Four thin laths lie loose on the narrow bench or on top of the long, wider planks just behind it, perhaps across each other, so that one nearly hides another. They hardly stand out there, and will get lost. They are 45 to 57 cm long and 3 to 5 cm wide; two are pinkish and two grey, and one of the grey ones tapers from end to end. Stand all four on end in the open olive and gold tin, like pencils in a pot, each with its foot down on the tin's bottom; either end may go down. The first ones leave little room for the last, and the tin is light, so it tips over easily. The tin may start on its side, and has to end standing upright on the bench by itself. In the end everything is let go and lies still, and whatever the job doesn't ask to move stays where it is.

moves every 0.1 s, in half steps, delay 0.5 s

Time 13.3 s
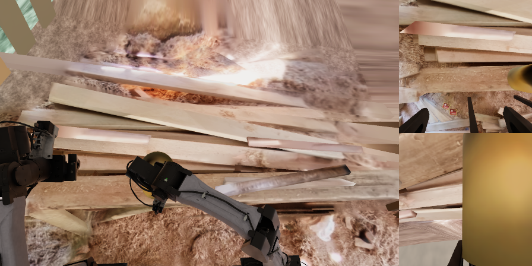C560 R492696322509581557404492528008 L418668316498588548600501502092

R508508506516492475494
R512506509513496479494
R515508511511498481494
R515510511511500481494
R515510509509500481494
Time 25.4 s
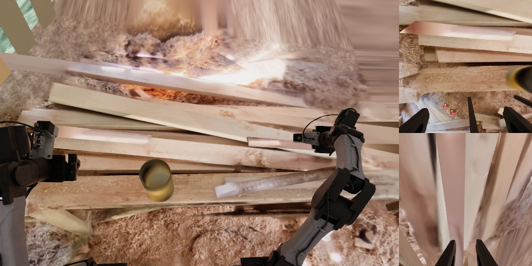C560 R633724367504591540503459591026 L418668316498588548600501502092

R497510514504496504500
R499498510
R502494504
hold
R500502496
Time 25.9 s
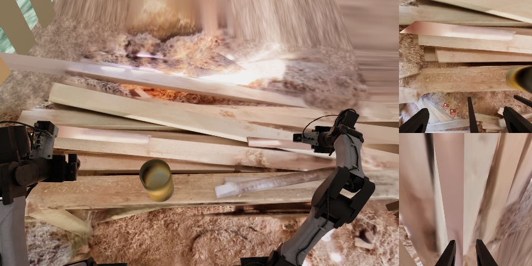C560 R633726369501591541503459591026 L418668316498588548600501502092

R500502496
R500502496
R500502496
R500502496
R500502496
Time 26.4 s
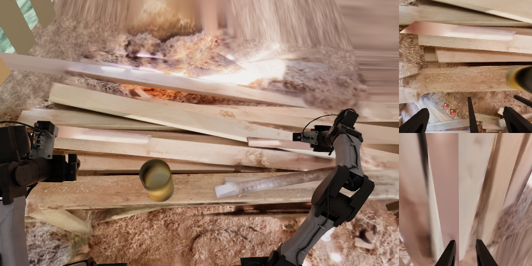C560 R633726370499590543502457590026 L418668316498588548600501502092

R500502496
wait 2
R498508496498500500525
R498512496498500500525
R498518496496500502512
R498524496
R498526496494500502500
R498528496494500502500
R498528496494500502500
R500520496
R500516496
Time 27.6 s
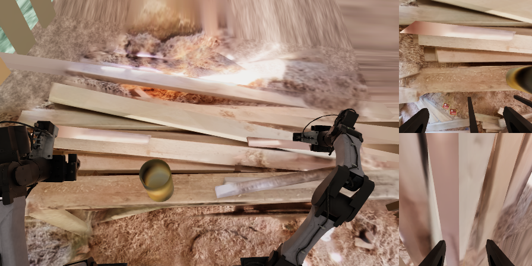C560 R633726370499590543502457590051 L418668316498588548600501502092

R500512496
R500512496
R500512496
R500512496
R500512496
